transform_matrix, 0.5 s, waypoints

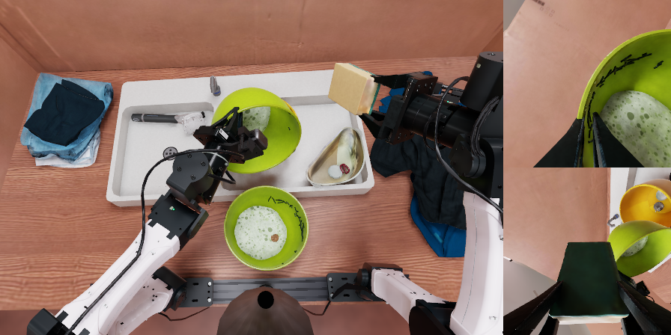R 307 -172 452, 70 58 -41, -59 14 -80, 55. L 340 59 357, 92 -40 -1, -21 -47 -86, 7. Camera 3 19 887, 38 2 -93, -3 -100 -4
right matrix: 0.402 -0.585 0.704 0.307 -0.803 0.144 0.578 -0.172 -0.440 -0.798 -0.412 0.452; gripper: 0.055
left matrix: -0.333 -0.214 0.918 0.340 -0.790 -0.469 -0.395 0.059 0.515 -0.857 -0.013 0.357; gripper: 0.007

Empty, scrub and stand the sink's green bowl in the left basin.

right matrix: 0.416 -0.536 0.734 0.326 -0.873 -0.011 0.487 -0.212 -0.253 -0.844 -0.473 0.432; gripper: 0.014
left matrix: -0.126 -0.299 0.946 0.352 -0.701 -0.647 -0.298 0.129 0.701 -0.701 -0.128 0.357; gripper: 0.000
